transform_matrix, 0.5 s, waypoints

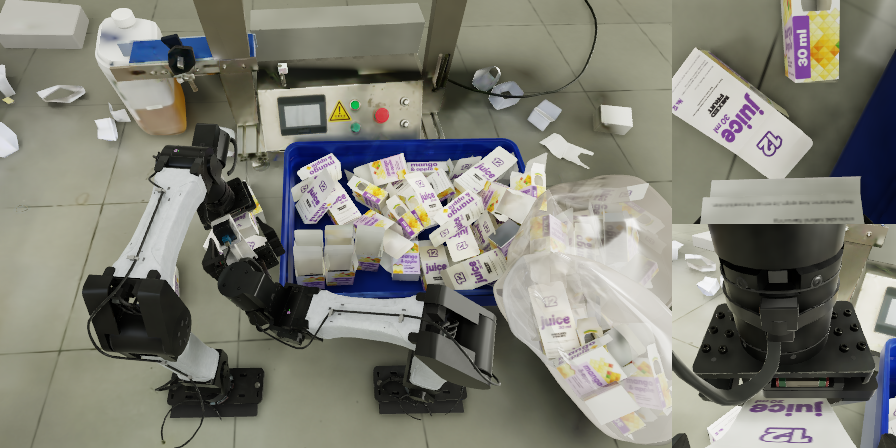R 251 158 245, 90 40 -19, 43 -90 11, 94. L 332 186 180, 20 -6 -98, 41 -90 14, 67. Camera -87 -17 875, 49 -3 -87, -2 -100 2
right matrix: 0.127 0.427 0.895 0.251 0.181 -0.897 0.403 0.158 0.975 0.111 -0.191 0.245; gripper: 0.094
left matrix: 0.891 0.406 0.202 0.332 0.425 -0.903 -0.062 0.186 0.157 0.142 -0.977 0.180; gripper: 0.067

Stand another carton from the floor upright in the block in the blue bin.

right matrix: 0.125 0.428 0.895 0.252 0.176 -0.897 0.405 0.158 0.977 0.107 -0.187 0.246; gripper: 0.061
left matrix: 0.891 0.406 0.203 0.332 0.426 -0.902 -0.064 0.186 0.157 0.143 -0.977 0.180; gripper: 0.066
